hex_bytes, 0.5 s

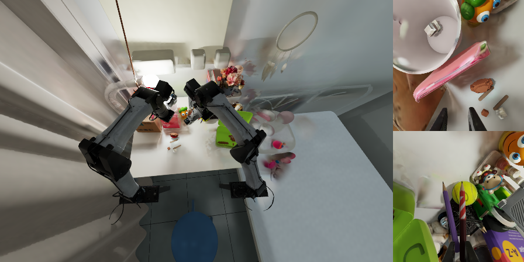R 54 536 356, 12 94 33, -57 -21 79, 13. L -162 560 340, -1 97 24, 87 13 -48, 24. Camera 730, 2 91 42, 100 -2 0

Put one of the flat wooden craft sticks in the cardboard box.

4DE91F8FB7885856B6FFF6B78D08D175C748A1CC08
